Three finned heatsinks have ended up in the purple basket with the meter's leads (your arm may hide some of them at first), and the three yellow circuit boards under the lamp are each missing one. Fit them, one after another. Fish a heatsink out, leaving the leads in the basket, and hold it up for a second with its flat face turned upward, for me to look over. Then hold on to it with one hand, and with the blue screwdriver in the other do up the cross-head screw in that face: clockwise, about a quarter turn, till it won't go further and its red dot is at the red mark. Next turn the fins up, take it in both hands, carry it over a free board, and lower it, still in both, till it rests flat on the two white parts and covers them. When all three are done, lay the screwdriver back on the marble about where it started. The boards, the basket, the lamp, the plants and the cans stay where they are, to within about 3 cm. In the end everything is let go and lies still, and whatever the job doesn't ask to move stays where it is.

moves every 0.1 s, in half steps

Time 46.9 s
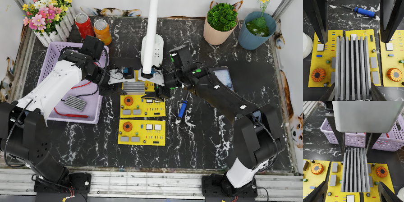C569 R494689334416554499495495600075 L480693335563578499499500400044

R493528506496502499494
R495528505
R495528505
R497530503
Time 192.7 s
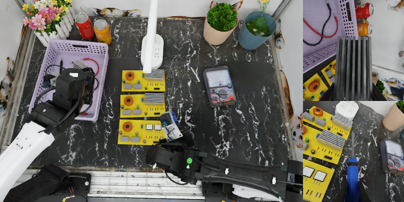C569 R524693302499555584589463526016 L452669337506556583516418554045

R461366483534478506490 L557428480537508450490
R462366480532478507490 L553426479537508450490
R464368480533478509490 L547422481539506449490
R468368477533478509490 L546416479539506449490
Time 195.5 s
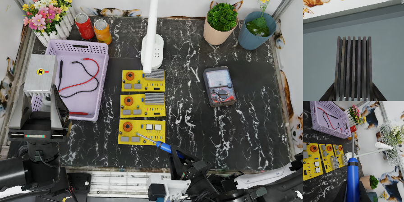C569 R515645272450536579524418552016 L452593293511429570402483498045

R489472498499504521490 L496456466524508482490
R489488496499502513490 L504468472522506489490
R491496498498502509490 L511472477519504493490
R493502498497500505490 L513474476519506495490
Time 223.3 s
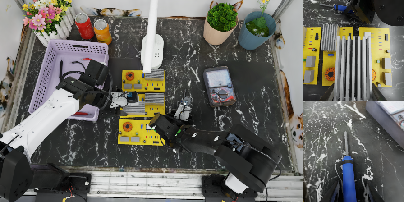C569 R536721323525562574595498469041 L482694316557582502501502400045

R494502501
R494502501
R493492504501500506500
R491482506504500509500
R484458510510500516500
R481434515516500523500
R476406520522498522500
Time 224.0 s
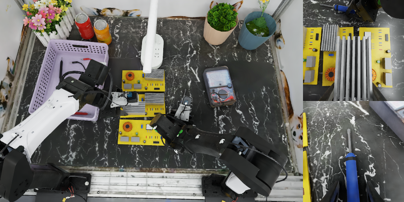C569 R534719322519566573596504471041 L482694316557582502501502400045

R472386529523496519500
R465390527519482512506
R459398524515468505506
R454410521517456502506
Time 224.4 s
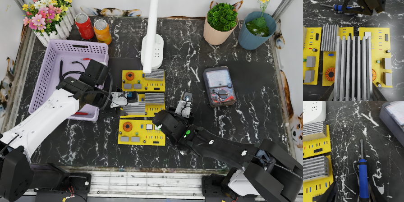C569 R529709322505565576598512483047 L482694316557582502501502400045

R456418521516450500500
R458426520518448500500
R459432518518446500500
R459430518521446501505
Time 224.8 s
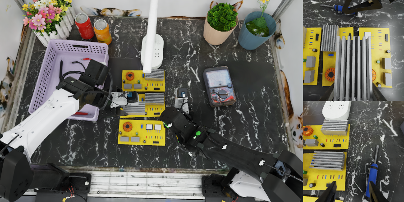C569 R525704322485566574599511510050 L482694316558582502501502400045

R459426518521446503505
R459424518522446505505
R461426518522444507500
R462428513522444507500
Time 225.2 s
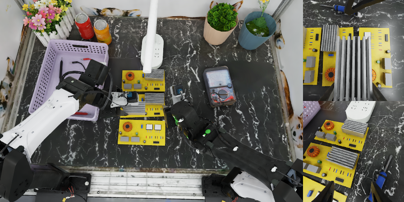C569 R521699322465566567592512537056 L482694316558582502501502400045

R462428511523442509500
R461428507525442510506
R461428509525442510506
R461426507528442512506
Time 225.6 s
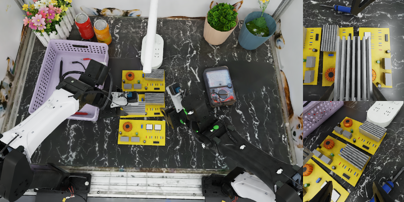C569 R518698320447565554578514561061 L482694316558582502501502400045

R459422508529442511500
R459422508530440513500
R461424507532440513500
R466434502529440510505
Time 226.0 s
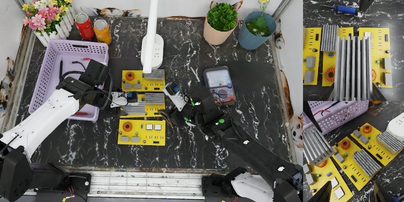C569 R515694319432560541560515579064 L482694316558582502501502400045

R470444495529442508505
R471444492529442508505
R473448490529442510500
R471452490528442512500
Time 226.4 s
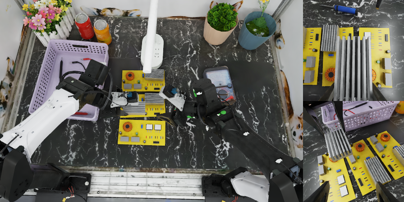C569 R511691315419556519531512594070 L482694316558582502501502400045

R468456487528442512500
R474460496525458510500
R474466502523472509506
R475470508520484507506
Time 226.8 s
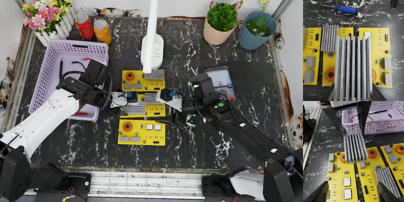C569 R508690312415552504510510599074 L482694316558582502501502400045

R475476514520490507500
R474474519520492506500
R470472520520492507500
R468472522520492507500
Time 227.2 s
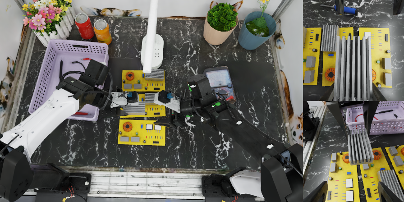C569 R506691310415552500506511599075 L482694316558582502501502400045

R469470524522494507500
R474466527522496507500
R478464528522498507500
R482462529522500507500
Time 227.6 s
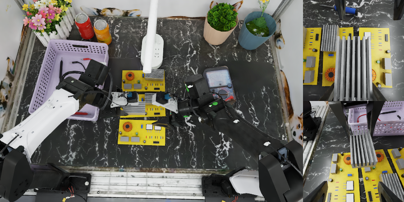C569 R505692310414552498503510599075 L482694316558582502501502400045

R482464529520500507500
R484464528520500507500
R484466527520500507500
R487470524518502506500
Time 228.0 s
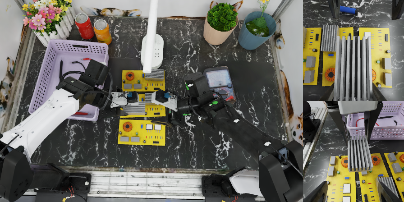C569 R504689312413549500503505600075 L482694316558582502501502400045

R492482516511502504500
R496492511506502501500
R500496508
R501500504
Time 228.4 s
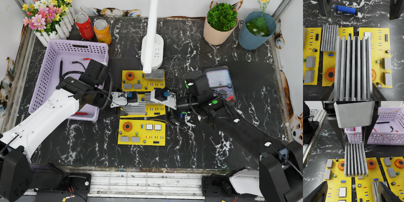C569 R503687314412548502503501600075 L482694316558582502501502400045

R502504501
hold
hold
hold
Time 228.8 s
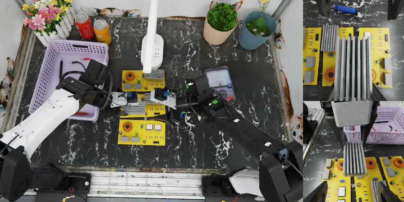C569 R503687314413548503503501600075 L482694316558582502501502400045

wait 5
R488508501500496500500
R476514502500492500500
R472514505502492501500
R473512508502492501500
R476504510505496503500
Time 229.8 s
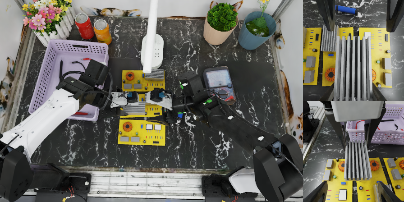C569 R499690313413549499500502600075 L482694316558582502501502400045

R476502510505496505500
R476504510505496503500
R480504511
R480504511
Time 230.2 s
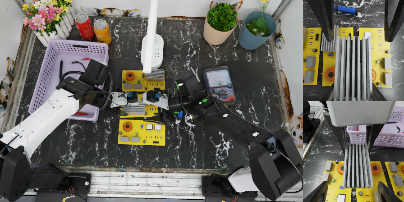C569 R496691314413549497497501600075 L482694316558582502501502400045

R480504509
R484504510
R490502511500502502495
R495500512500502502495
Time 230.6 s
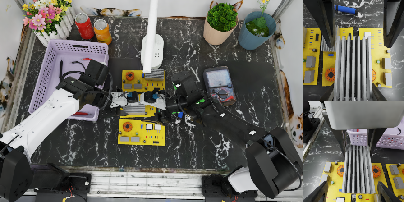C569 R495692314413549497496500600073 L482694316558582502501502400045

R496498509
R496500509
R496500509
R496500507
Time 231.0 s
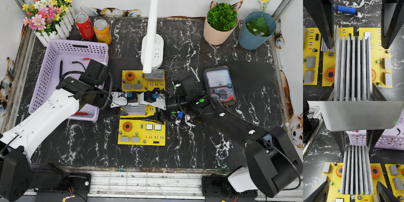C569 R494692314412548497497499600071 L482694316558582502501502400045

R497498505500502502485
R499498504500500500485
R500500502500500500492
hold
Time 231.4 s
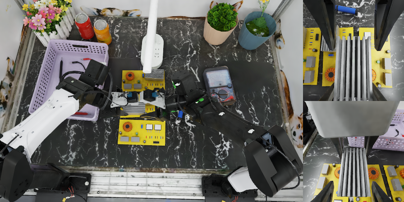C569 R494691315412548498497499600057 L482694316558582502501502400045

R503504497
R503504497
R503504497500500498486
R503504497500500498486
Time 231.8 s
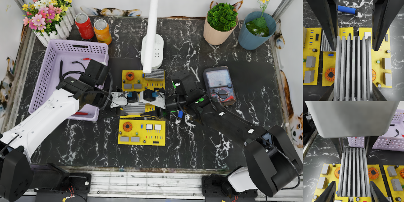C569 R494691315412548498497499600047 L482694316558582502501502400045

R503504497498500499493
R503504495
R503502495
R501504496
R501504496498500500460
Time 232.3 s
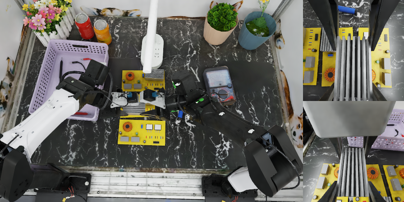C569 R494691315412548498497499600044 L482694316558582502501501400045

R501502496498500500460
R501504496498500500460
R503504495
R503502495
R501504496
R501502496
